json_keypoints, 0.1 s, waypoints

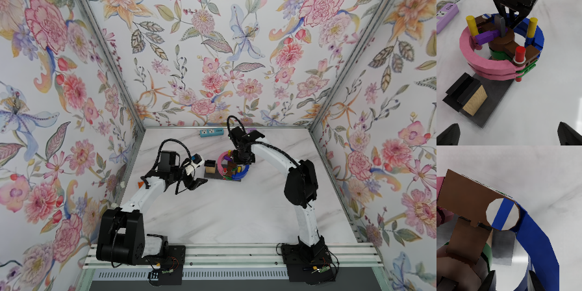R 396 -60 111, 23 -1 -97, -1 -100 1, 27. L 309 143 153, 35 -77 -53, -91 -42 1, 86. Camera -128 70 892, 63 -1 -77, -1 -100 0
{"right": {"points": [368.3, -58.7, 227.7, 396.3, -36.6, 110.7, 395.9, -83.9, 111.2]}, "left": {"points": [266.4, 235.4, 216.3, 260.8, 120.4, 153.5, 356.9, 164.9, 152.5]}}

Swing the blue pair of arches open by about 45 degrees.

{"right": {"points": [369.0, -58.8, 224.9, 396.3, -32.5, 108.0, 396.0, -85.3, 108.0]}, "left": {"points": [266.7, 234.4, 216.5, 260.5, 120.1, 152.5, 357.0, 163.8, 152.7]}}
